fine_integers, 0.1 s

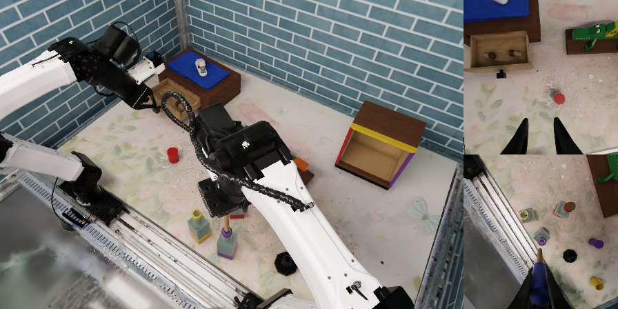R 90 -106 266, 13 25 -96, 87 -49 -1, 17. L 253 267 214, 51 -9 -86, -19 -98 0, 30. Camera -164 -296 817, 51 35 -78, 57 -82 0
9008,-10587,26591,-25581,-14963,-3567,1737,25327,26692,21356,29686,-2797,8302,2980

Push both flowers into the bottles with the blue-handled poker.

9477,-10346,26856,-25574,-14856,-4028,275,25323,26694,21344,29672,-2823,8300,3038
